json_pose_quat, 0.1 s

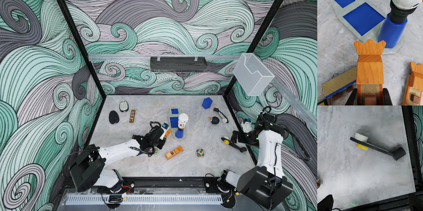R 191 -415 168, 24 -6 -97, -27 -96 0, 95. L 250 36 99, 55 -42 -72, -61 -79 0, 31. Camera -138 68 869, 66 -1 -75, 0 -100 0
{"right": {"position": [0.191, -0.415, 0.168], "rotation": [0.014, 0.983, -0.134, 0.122], "gripper": 0.095}, "left": {"position": [0.250, 0.036, 0.099], "rotation": [0.121, 0.878, -0.299, 0.354], "gripper": 0.031}}

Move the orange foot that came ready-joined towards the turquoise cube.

{"left": {"position": [0.225, 0.030, 0.107], "rotation": [0.126, 0.874, -0.305, 0.356], "gripper": 0.000}}
